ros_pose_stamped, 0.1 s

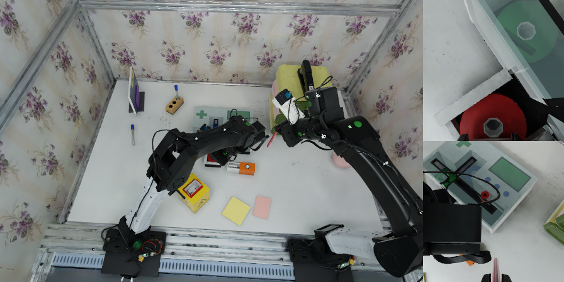R 302 -140 268, 53 43 -73, 64 -77 2, 6. L 317 52 67, 29 40 -87, 83 -56 1, 30. Camera -157 49 885, 54 2 -84, 5 -100 1
right_pose: {position: {x: 0.3022, y: -0.1401, z: 0.2681}, orientation: {x: -0.872, y: -0.322, z: -0.349, w: 0.118}}
right_gripper: {position: 0.0064}
left_pose: {position: {x: 0.3175, y: 0.0517, z: 0.0672}, orientation: {x: -0.853, y: -0.454, z: -0.230, w: 0.115}}
left_gripper: {position: 0.0304}

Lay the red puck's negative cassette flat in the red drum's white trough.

right_pose: {position: {x: 0.3020, y: -0.1398, z: 0.2681}, orientation: {x: -0.872, y: -0.322, z: -0.348, w: 0.118}}
right_gripper: {position: 0.0000}
left_pose: {position: {x: 0.3148, y: 0.0536, z: 0.0865}, orientation: {x: -0.854, y: -0.453, z: -0.227, w: 0.120}}
left_gripper: {position: 0.0005}
